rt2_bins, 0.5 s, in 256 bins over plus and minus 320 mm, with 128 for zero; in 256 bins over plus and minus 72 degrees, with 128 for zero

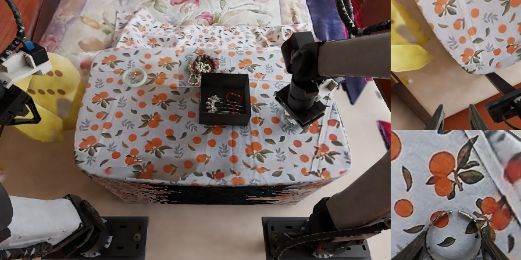R 303 -247 16, 13 -26 -96, -87 -50 2, 64. L 210 351 163, 13 -9 -99, -50 -86 1, 32. Camera -34 23 565, 47 0 -88, 0 -100 0

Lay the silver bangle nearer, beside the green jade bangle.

0 128 156 157 126 109 158 98 128 128 128 128 128 128 170
